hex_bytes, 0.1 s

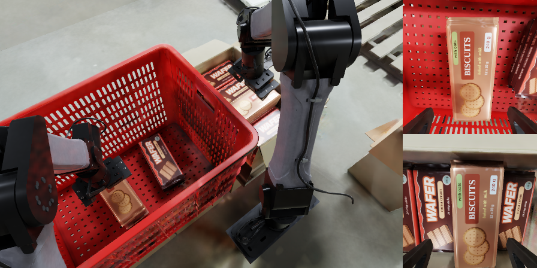R 154 613 515, 17 97 15, 64 1 -77, 92. L -270 711 240, -10 99 10, 76 1 64, 92. Camera 911, 0 87 50, 100 0 0

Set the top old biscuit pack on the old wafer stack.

8058017FA8008008000008008048427FC7F8802000
